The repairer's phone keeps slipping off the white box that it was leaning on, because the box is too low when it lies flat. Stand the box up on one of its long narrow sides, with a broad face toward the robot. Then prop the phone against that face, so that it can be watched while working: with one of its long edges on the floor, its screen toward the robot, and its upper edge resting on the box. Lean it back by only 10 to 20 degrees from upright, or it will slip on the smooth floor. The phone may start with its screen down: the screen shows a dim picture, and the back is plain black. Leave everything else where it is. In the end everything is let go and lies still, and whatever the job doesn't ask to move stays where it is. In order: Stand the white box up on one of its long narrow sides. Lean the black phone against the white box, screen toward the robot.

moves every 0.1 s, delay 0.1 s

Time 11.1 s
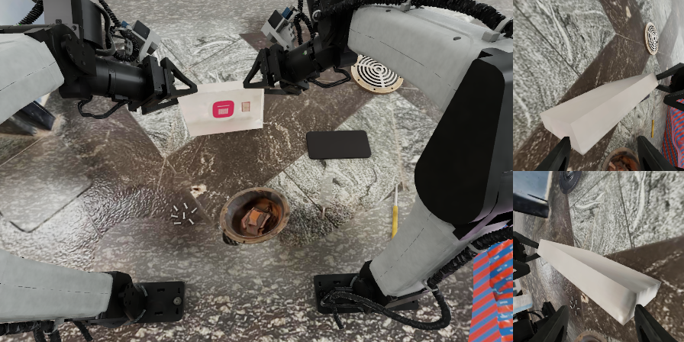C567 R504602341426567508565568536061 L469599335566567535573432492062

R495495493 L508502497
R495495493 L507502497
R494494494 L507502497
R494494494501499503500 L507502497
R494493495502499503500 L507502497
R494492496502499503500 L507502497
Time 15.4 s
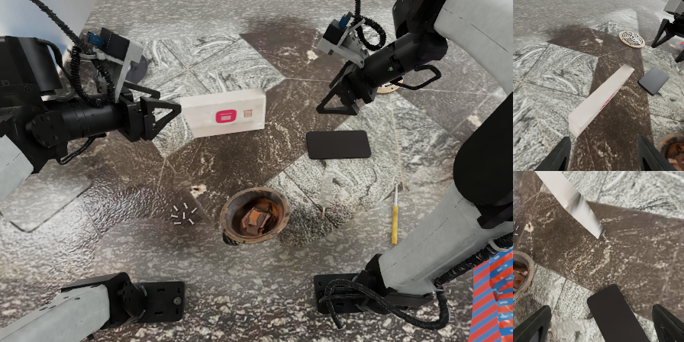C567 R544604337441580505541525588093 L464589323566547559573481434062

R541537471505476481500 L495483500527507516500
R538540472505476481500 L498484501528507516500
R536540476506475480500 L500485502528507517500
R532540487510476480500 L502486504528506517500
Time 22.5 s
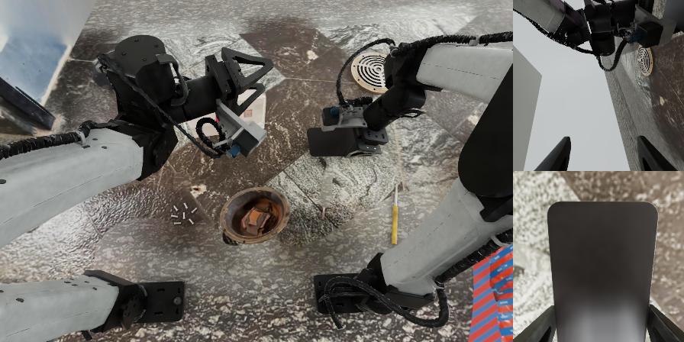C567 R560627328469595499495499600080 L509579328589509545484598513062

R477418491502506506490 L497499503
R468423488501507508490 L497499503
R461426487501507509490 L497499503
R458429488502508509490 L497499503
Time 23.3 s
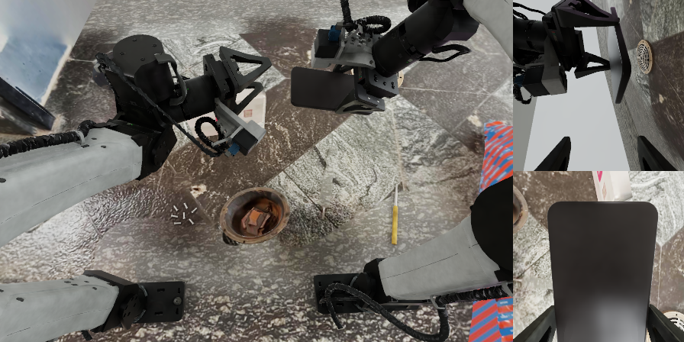C567 R539587331458590513503487599080 L508579329588509546484598512062

R469473499500508502490
R479484500499507501490
R485489502500506499490
R490491505501506498490
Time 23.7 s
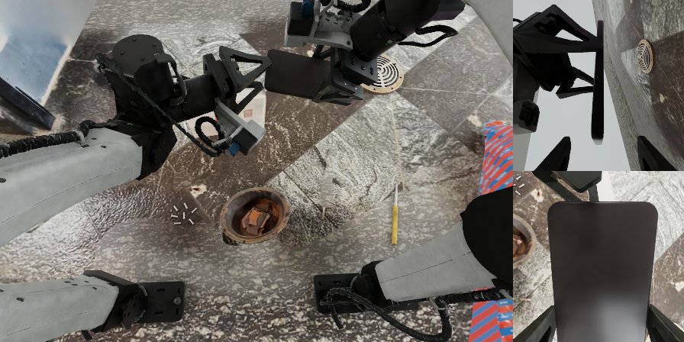C567 R529581330455588514507488599080 L508579329588508546484598513062

R492493507502505497490
R494495507502505496490
R497496508502505496490
R500496507502505497490
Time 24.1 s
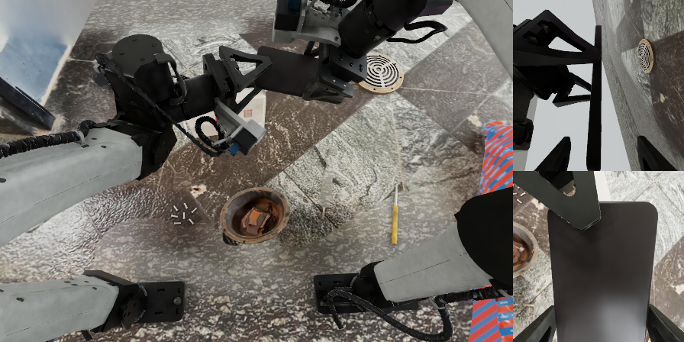C567 R526581330456589514508488599080 L508579329588508546484598513062

R502496507503504497490
R505498505502504497490
R506501503501503497490
R506503502500503497490
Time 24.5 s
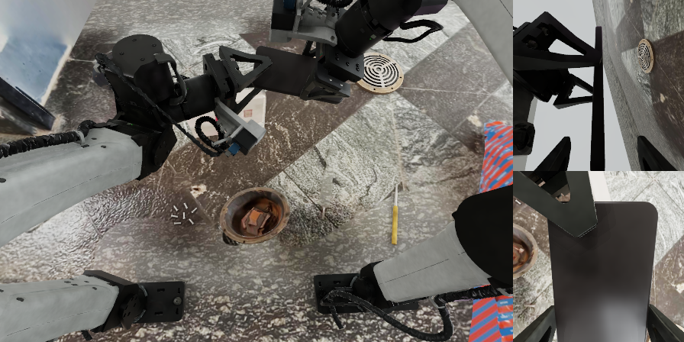C567 R525581331457589514509489599080 L508579329588508546484598513062

R507504502499503497490
R507504502499503497490
R507504502499503497490
R506502502500503497490
R505501502500503497490
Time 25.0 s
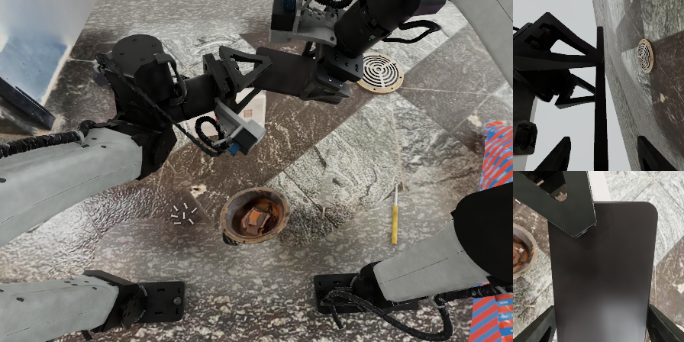C567 R525581331457589513509489599080 L508579329588508546484598513062

R506501502501503497490
R506501502501503497490
R506501502500503497490
R506501502500503498490
R506501502500503498490
R506501502501503498490
R505501502500502498490
R505501502500502498490
R505501502500502498490
R505501502501502498490
R505501502501502498490
R504500501501502498490
R504501501500502498490 L496499500500499500481
R504501501500502498490 L492499499500498500481
R504500501501502498490 L491499499500498500476
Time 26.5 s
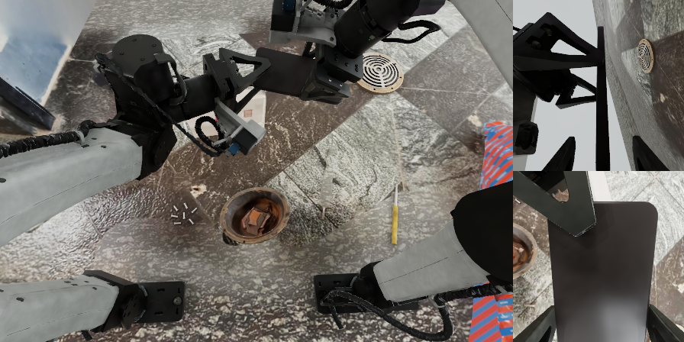C567 R525581331457589513509490599080 L507579330588508547484598513040

R504500502501502498490 L490499498500498500485
R504500502501502498490 L493499496500498500464
R505500501501502498490 L495499495500499500471
R505500501501502498490 L496499494500499500490
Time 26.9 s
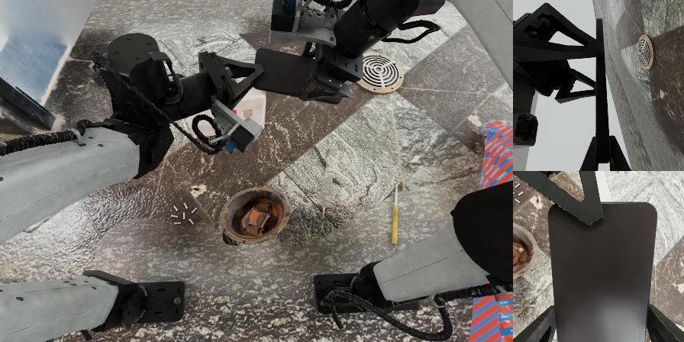C567 R525581331458590513509489599080 L506578330587508548484598513009

R504500501501502498490 L496500494500499501492
R504500501501502498490 L496500494500499501492
R504500501500502498490 L496500494500499501492
R504500501500502498514 L496500494
R504500501501502498514 L496500494
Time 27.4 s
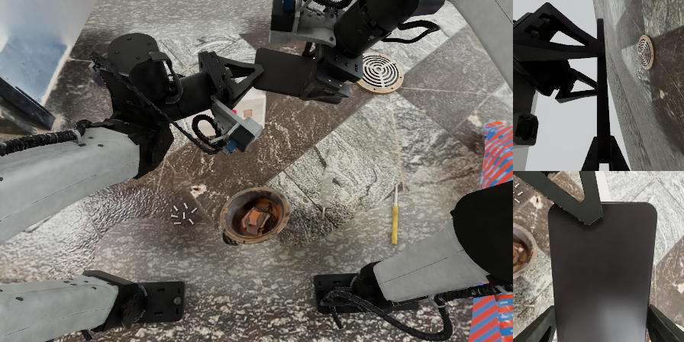C567 R525581331457590513509489599081 L506578330587508548484598513009

R505500501501502498512 L497501494
R505500501501502498500 L498496496
R505500501500502498500 L499492498
R504500501500502498500 L500491499502501498493
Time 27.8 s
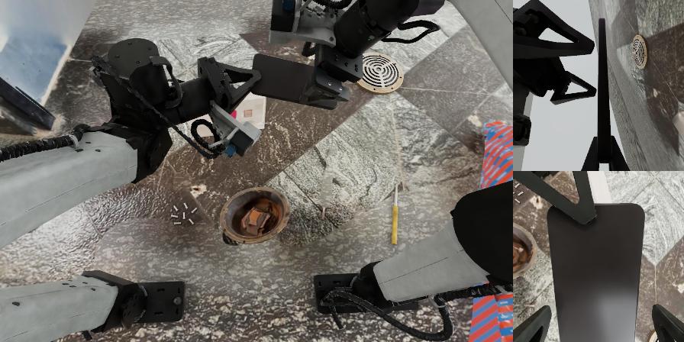C567 R525581331457590513509489599093 L505581330586511550481598511009

R510490498499502498500 L500481499506501497492
R515480494498502499500 L500471499510501495492
R528475492499504503500 L500475498507502495492
R538479489499506507500 L499479497503501495492
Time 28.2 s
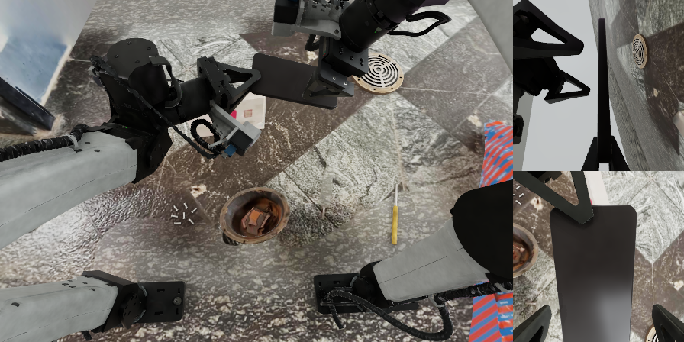C567 R528576331457589516511488599093 L505580330586510550481598512009

R538486487499505508500 L499483497501502496492
R537488490502505510500 L497487494496502495492
R535491492504505512500 L494491492491502495492
R525495492503503509500 L496492491492503495492
